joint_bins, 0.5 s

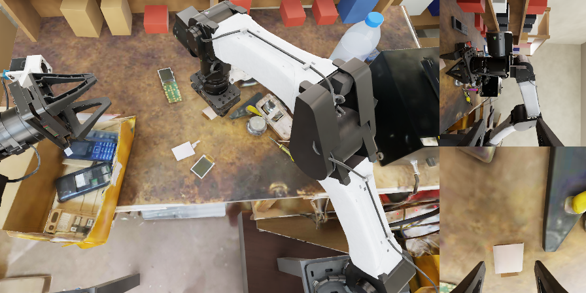R joints 31 144 127 -75 2 88, 413 -69 25, 0 -4 -100, -84 -54 2, 55. L joints -6 79 31 46 57 -90, 328 132 237, 45 -89 -2, 3 0 100, 57. Camera 86 -17 590, 36 -8 -93, -11 -99 4

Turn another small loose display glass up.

126 125 119 137 123 127 150 128 128 128 128 128 128 155
